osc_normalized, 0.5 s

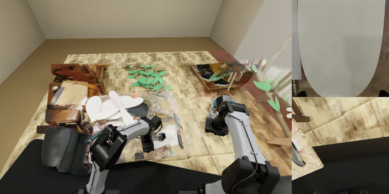R 286 -331 179, 11 -4 -99, -30 -95 1, 44. L 277 15 7, -4 1 -100, -98 -22 4, 79. Camera -48 12 838, 66 1 -75, 1 -100 0

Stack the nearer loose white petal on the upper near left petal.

[0.000, 0.000, 0.000, 0.000, 0.000, 0.000, 0.06, -0.073, -0.062, 0.004, 0.011, -0.010, 0.059, -0.70]
